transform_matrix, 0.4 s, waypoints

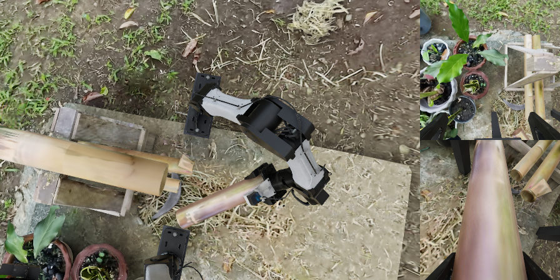R -211 -21 477, 56 31 -76, 62 -77 15, 70. L 277 288 805, 47 -1 -88, -1 -100 0, 94. Camera -75 3 1472, 3 -15 -99, -98 -20 0
right matrix: 0.541 0.624 0.564 -0.211 0.561 -0.767 0.312 -0.021 0.627 0.148 -0.765 0.477; gripper: 0.070
left matrix: 0.883 -0.009 0.470 0.277 -0.007 -1.000 -0.007 0.288 0.470 0.003 -0.883 0.805; gripper: 0.094

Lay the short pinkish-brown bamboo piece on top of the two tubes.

right matrix: 0.542 0.447 0.712 -0.127 0.543 -0.833 0.110 -0.028 0.642 0.327 -0.694 0.489; gripper: 0.029
left matrix: 0.883 -0.009 0.470 0.277 -0.006 -1.000 -0.008 0.288 0.470 0.004 -0.883 0.805; gripper: 0.095
